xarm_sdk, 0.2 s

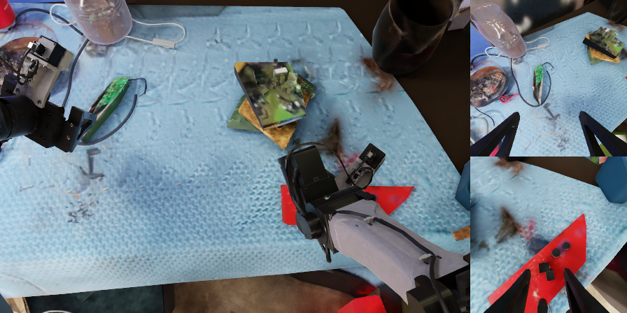R 309 -205 47, 48 -44 -76, -67 -74 1, 51. L 410 260 171, 59 -36 -72, -50 -87 2, 91. Camera -2 6 847, 44 -2 -90, 0 -100 2
right.set_servo_cartesian([309.2, -204.6, 47.1, 179.4, -40.6, -41.7])
right.set_gripper_position(472)
left.set_servo_cartesian([409.8, 260.4, 171.4, 178.1, -43.6, -28.6])
left.set_gripper_position(841)

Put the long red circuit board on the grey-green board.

right.set_servo_cartesian([311.3, -201.6, 26.9, 178.7, -40.7, -41.1])
right.set_gripper_position(466)
left.set_servo_cartesian([409.6, 260.1, 171.5, 178.0, -43.6, -28.6])
left.set_gripper_position(847)
